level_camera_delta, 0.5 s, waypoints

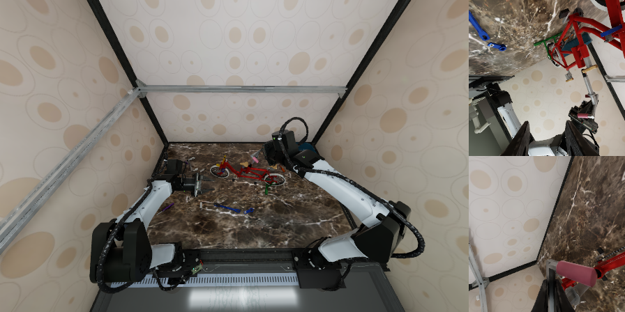R 149 497 464, -25 57 79, 30 82 -49, 9. L -97 601 328, 89 41 20, 1 -45 89, 36. Camera 793, 1 76 65, 100 -1 0

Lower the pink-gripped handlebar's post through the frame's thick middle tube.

R498510501500500500491 L500500500500500500501
